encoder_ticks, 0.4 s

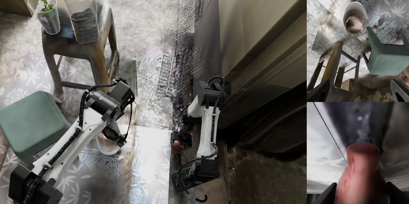R joints -22 164 62 -17 -3 6, 159 -355 54, -42 23 -88, -49 -87 0, 74. L joints -50 116 108 -79 -14 107, 291 23 470, 22 11 -97, -41 91 1, 94. Camera 44 26 1244, 32 -25 -91, -30 -94 16
1795,3908,2754,1853,2012,2119,74,1484,3365,3274,1155,1888,3263,94

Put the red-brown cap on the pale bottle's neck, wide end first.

1822,3753,2683,1769,1995,2148,63,1484,3365,3274,1155,1888,3263,94
